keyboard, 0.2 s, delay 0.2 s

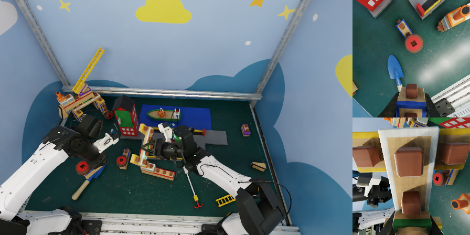R -99 687 382, -93 31 19, 35 91 21, 31. L -274 711 344, 12 97 20, 76 4 -65, 31. Camera 901, 3 78 62, 100 -3 0

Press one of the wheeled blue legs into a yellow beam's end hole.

R> a1 x31 L> d10 r2 s5 i2 e8 x31
